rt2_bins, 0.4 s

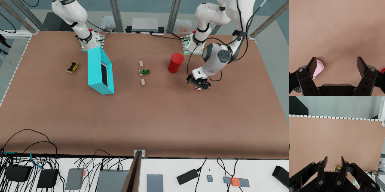R 309 -921 301, 0 0 -100, -100 -2 0, 55. L 467 416 108, 4 -6 -100, -53 -85 3, 82. Camera 840 28 931, -32 0 -95, -2 100 1

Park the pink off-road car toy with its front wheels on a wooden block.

0 128 128 128 128 128 128 99 124 167 124 133 130 70 20
